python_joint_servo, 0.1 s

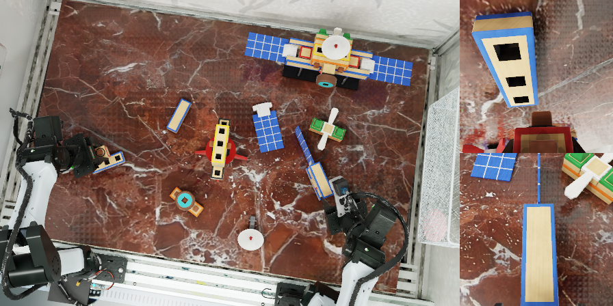R joints -20 63 32 -28 -33 -41, 270 -306 103, 61 36 -71, 51 -86 0, 47. L joints 17 89 53 -44 28 -104, 298 313 70, 29 -40 -87, 87 50 6, 31. Camera 126 -62 1361, 17 3 -98, 15 -99 0
right.servo_j([-0.356, 1.097, 0.562, -0.481, -0.577, -0.718])
right.gripper.move(0.047)
left.servo_j([0.292, 1.554, 0.920, -0.760, 0.482, -1.821])
left.gripper.move(0.031)

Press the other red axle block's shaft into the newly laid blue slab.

right.gripper.move(0.048)
left.servo_j([0.300, 1.549, 0.903, -0.806, 0.498, -1.824])
left.gripper.move(0.000)
